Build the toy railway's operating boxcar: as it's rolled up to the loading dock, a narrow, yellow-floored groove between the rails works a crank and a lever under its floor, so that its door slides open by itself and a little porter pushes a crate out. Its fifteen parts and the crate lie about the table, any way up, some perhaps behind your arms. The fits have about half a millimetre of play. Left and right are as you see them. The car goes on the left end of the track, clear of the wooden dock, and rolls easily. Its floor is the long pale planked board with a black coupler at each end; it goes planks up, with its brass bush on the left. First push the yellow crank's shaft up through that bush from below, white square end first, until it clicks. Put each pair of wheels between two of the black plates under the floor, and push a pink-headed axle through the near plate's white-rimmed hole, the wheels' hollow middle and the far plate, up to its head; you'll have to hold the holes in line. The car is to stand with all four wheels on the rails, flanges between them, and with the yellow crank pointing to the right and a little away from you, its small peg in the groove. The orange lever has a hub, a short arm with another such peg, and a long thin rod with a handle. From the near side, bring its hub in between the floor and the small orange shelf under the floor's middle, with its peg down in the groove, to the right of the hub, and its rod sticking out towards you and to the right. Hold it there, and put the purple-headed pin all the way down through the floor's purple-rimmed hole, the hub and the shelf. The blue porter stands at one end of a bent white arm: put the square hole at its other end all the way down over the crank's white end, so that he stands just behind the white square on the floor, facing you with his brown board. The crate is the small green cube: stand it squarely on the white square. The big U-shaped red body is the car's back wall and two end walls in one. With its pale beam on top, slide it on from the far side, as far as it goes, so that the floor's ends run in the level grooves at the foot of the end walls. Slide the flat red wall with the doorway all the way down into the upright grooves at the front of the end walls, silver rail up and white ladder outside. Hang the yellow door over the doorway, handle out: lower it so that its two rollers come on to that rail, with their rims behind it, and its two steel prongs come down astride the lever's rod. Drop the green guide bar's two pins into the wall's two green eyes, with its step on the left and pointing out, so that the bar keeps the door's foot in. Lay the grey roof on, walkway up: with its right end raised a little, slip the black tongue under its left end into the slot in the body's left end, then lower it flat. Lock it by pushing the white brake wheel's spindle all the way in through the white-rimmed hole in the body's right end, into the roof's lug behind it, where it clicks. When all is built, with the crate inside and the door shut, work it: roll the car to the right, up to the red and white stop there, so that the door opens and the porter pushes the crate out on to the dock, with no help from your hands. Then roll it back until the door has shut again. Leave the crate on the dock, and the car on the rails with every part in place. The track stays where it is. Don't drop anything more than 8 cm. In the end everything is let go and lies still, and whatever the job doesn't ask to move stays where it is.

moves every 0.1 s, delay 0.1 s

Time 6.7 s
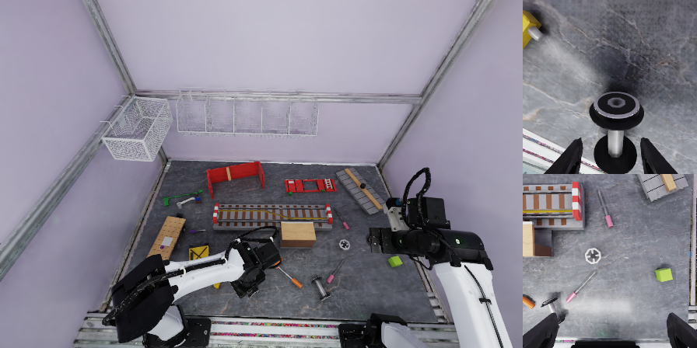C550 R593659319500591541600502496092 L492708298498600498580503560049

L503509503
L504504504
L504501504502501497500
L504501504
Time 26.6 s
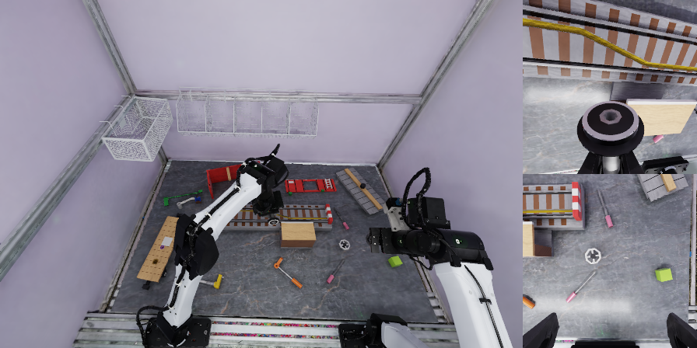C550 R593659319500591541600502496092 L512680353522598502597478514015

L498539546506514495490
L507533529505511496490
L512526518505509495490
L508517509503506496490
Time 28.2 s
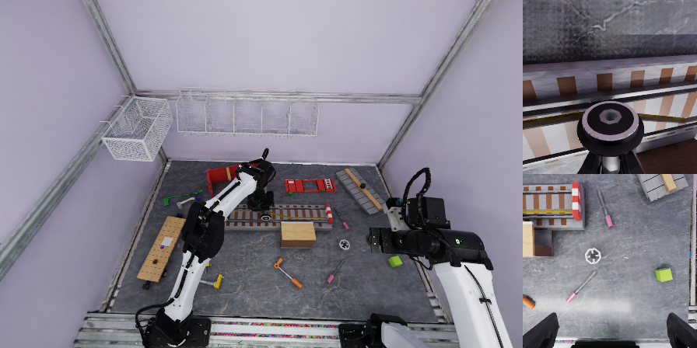C550 R593659319500591541600502496092 L509700366525597500597475500015

hold
hold
hold
hold
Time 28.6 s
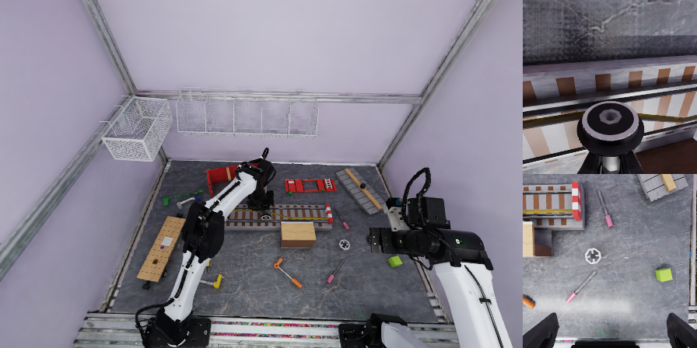C550 R593659319500591541600502496092 L509699366525597500597475500015

L500502499
L500504498499500500490
L500504498
L500504498
L500503498
L500504499
L499504499
L499504499
L499504499
L500503499
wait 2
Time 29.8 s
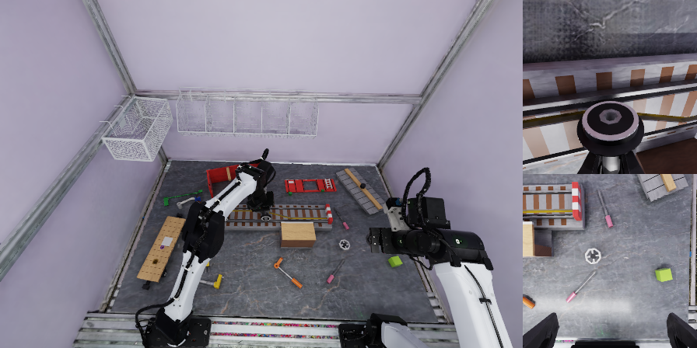C550 R593659319500591541600502496092 L509700366525597499597475500015

hold
L500502501
L501504501
L500506500
L500507500
L499505499
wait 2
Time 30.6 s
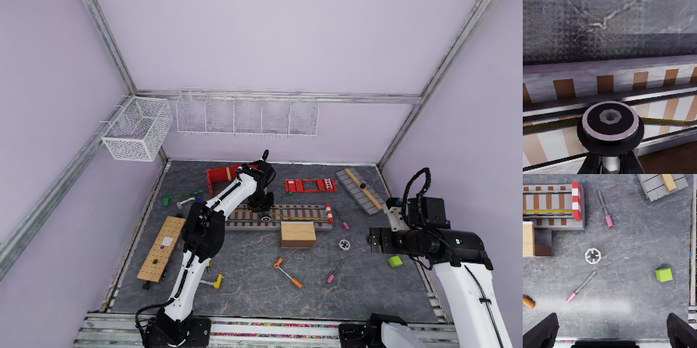C550 R593659319500591541600502496092 L509702366525597499597475500015

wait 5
L500502499500500500526
L499502499500500500526
L499501499500500500521
L500497501
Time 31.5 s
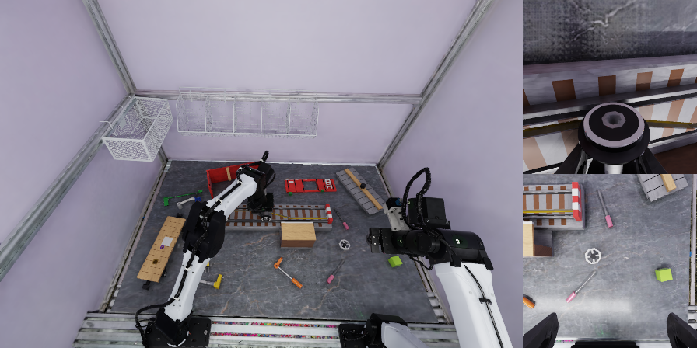C550 R593659319500591541600502496092 L509703365525597498597475500039

L501496501
L501496501
L501496501
L500496501
L500496501
L500497501
L501497501
L501497501
L500497501
L500497501
L500497501
L501497501
L501497501
L501497501
L500497501
L500497501
L500498501
L500498500
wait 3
R500498511497498500492 L497493497499500500500
R500497523494495500492 L494487495498500501500
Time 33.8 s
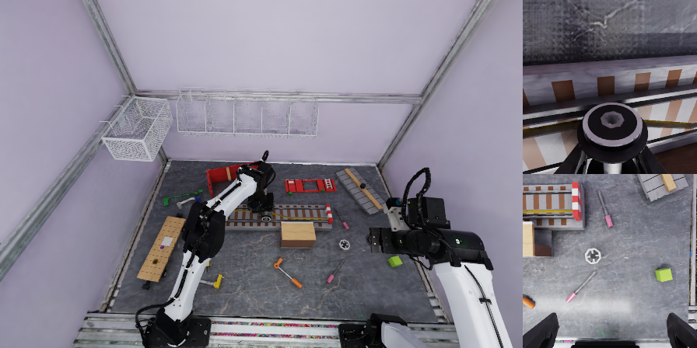C550 R593659319500591541600502496091 L509703366525597499597475500039

R500498551493490498479 L491480492496500502500
R499501571493486498483 L490475490496500502500
R498519578494484497480 L489467498500501500500
R497531578497483497487 L489462506504501499500
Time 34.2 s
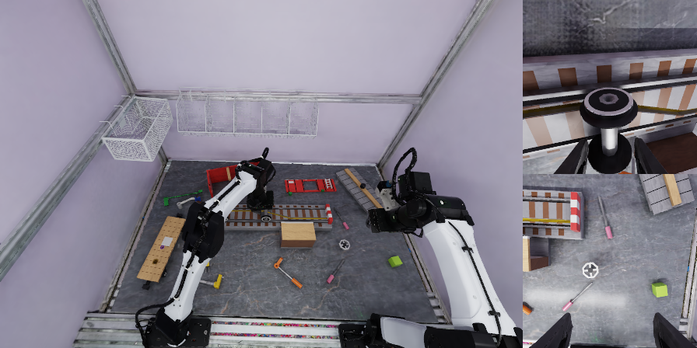C550 R595661339498595530600501505063 L508696365524597497597476500039

R495547564499484498483 L477454506512503498500
R494556557500485498489 L466448501518506499500
R493565540499486499491 L450449484522509502500
R493574525497488499500 L443451478526511504500
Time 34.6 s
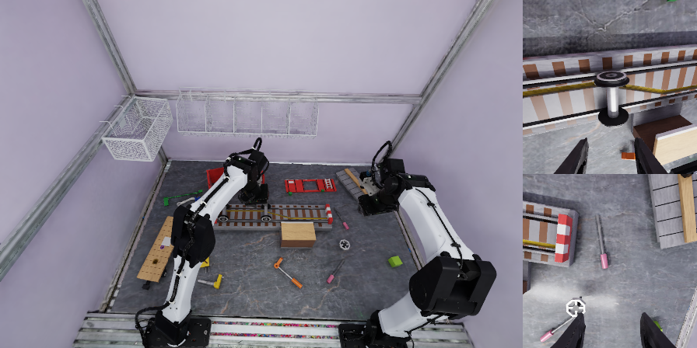C550 R596676355497597525599499515046 L502682364528596506596473494039

R491571508495489500500 L439466470526512507500
R491562499495491500500 L439478468527512509500
R491541496497493501500 L441495463526512511500
R492528496497494501500 L443505460525511513500
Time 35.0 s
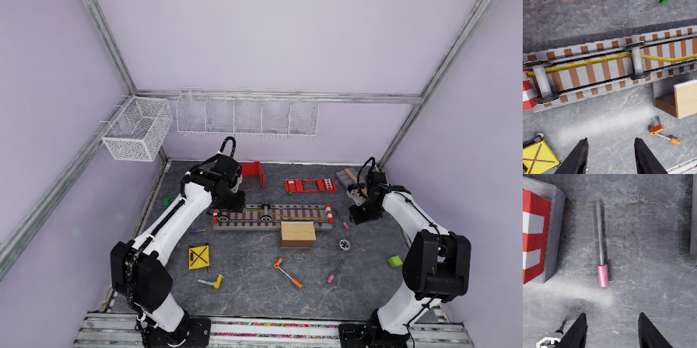C550 R596698355496598517597500523044 L482669350527593526595478478039

R493516498498495501500 L452513464521510513500
R493511498498496502500 L460517470518509513500
R493509496498497502500 L473519483513507511500
R493509494497497502500 L480519490508505509500
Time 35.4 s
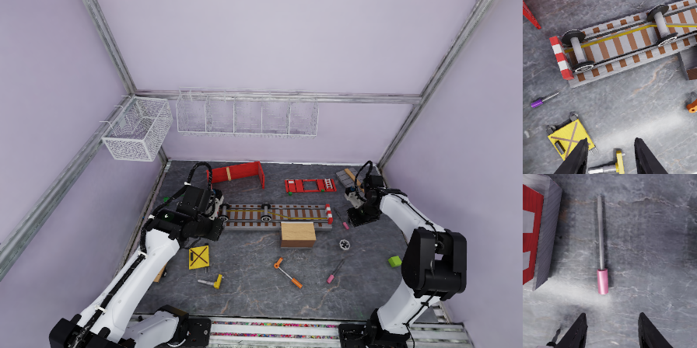C550 R596701356496598518597499525044 L466671334522588542594492466039

R493510494497497502500 L489513501505503506500
R493509494497497502500 L493509506503501504500
R494508495497498501500 L495506508502500503500
R495505496 L496506508
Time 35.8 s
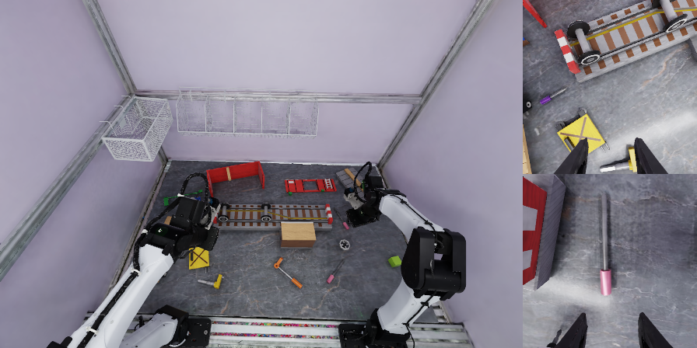C550 R595702355495598517596501527044 L463674332521587545592498462039

R498503498 L496507507
R500501498 L496507507
L496507505
L497506503
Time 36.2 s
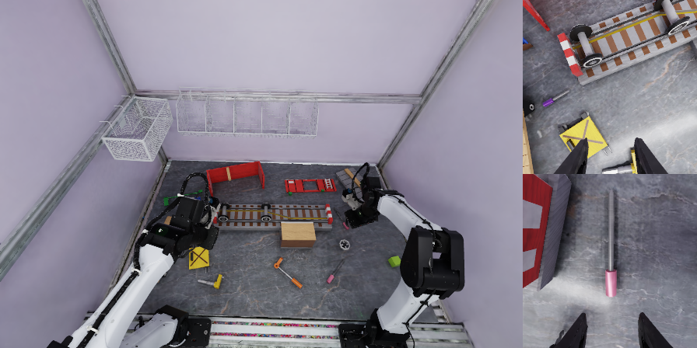C550 R594703355494599516596501528044 L462674333520586546592499462039

L499503502
hold
hold
hold
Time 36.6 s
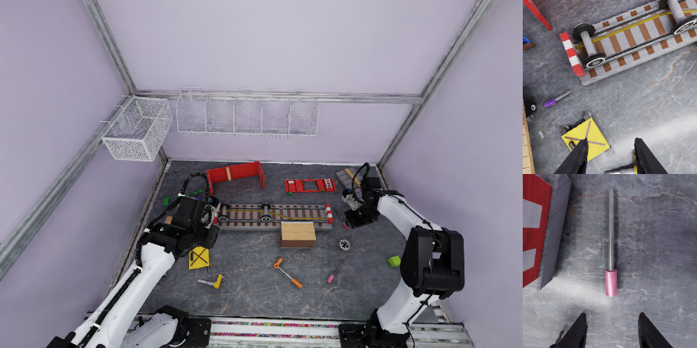C550 R594703355494599516596501528044 L462675334519586547593500463039

hold
R499510505503500501506
R499519511506499501506
R498526513505499501500
R497527516505499501500
